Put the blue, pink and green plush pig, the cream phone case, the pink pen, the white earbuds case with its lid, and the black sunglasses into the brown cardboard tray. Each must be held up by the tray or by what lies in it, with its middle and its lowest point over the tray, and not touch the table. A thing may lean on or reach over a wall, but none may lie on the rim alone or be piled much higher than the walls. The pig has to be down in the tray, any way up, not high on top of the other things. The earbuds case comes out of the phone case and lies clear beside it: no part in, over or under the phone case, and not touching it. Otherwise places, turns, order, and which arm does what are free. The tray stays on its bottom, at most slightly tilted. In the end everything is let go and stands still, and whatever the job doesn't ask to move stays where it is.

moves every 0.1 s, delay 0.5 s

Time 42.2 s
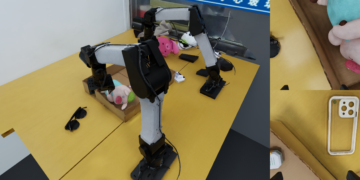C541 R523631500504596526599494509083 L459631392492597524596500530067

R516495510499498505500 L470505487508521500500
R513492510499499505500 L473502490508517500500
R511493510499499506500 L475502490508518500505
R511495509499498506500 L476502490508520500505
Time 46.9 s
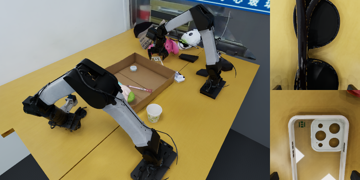C541 R540656514497597522600501509094 L424659370511593536597499474081

R504509497498500498488 L499501500500499500488
R502504498499500499488 L500501499499500500488
R500500500500500500488 L501501499499500500488
R500499500500500500488 L501501499499500500488
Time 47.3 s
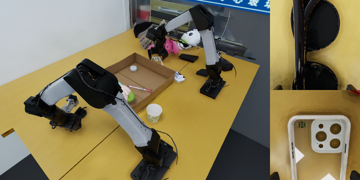C541 R541659513498598521600500509087 L425660370511593536597498474074

R500499500500500500488 L501501499499500500488
R500499500500500500494 L502501498499500499488
R500499500500500500494 L502500498499500499488
R500499500500500500494 L502500499499500499494
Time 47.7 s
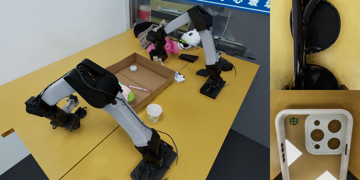C541 R542661512499598519600499510074 L425660371510593536597499474056

R500499501500500500504 L502501499499500499494
R499482501 L502481499499500499494
R499464501 L502462499500501499504
R497443497501496500500 L507444512500502499500
